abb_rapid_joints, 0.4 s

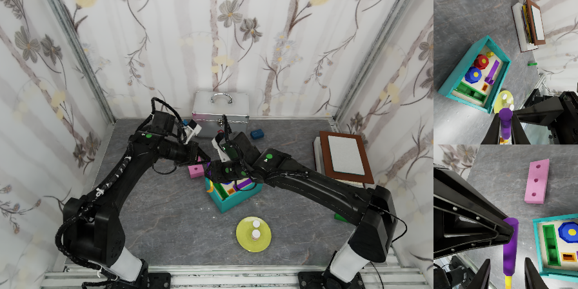R joints 51 97 87 -36 -5 36, 284 69 226, 35 59 -73, 39 -80 -46, 39. L joints -15 90 79 -46 48 -15, 325 91 242, 15 -80 -59, -36 -60 72, 14. Camera -127 59 881, 63 -1 -78, -1 -100 0
T_ROB_R: MoveAbsJ [50.8,96.5,87.0,-35.6,-5.5,35.6], vmax, fine, tool0;
T_ROB_R: g_MoveTo 39.0;
T_ROB_L: MoveAbsJ [-15.4,90.1,78.9,-45.8,48.1,-14.9], vmax, fine, tool0;
T_ROB_L: g_MoveTo 13.6;

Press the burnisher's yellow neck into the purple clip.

T_ROB_R: MoveAbsJ [51.3,97.9,86.9,-34.2,-4.1,36.5], vmax, fine, tool0;
T_ROB_R: g_MoveTo 40.2;
T_ROB_L: g_MoveTo 0.0;
